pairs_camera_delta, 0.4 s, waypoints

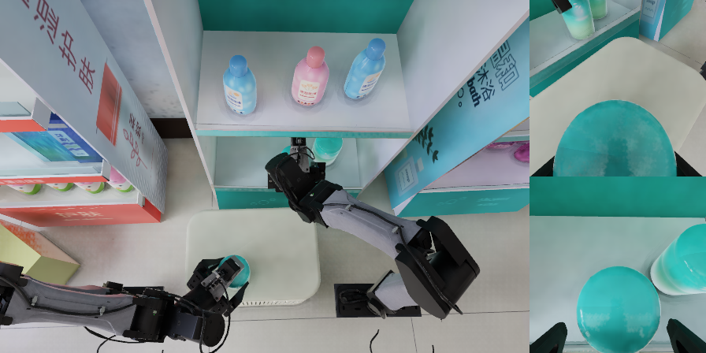R 76 -27 927, -1 -41 91, 100 -1 1, 92. L -74 223 825, 55 -32 77, 70 68 -22, 74. Camera 955, 3 -34 -94

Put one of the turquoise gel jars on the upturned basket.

R: position x=-3 y=-10 z=+30 rotation rx=-0.3 ry=-1.0 rz=-1.5 | L: position x=-7 y=+5 z=+12 rotation rx=-0.1 ry=-1.6 rz=+0.6 grip=+18
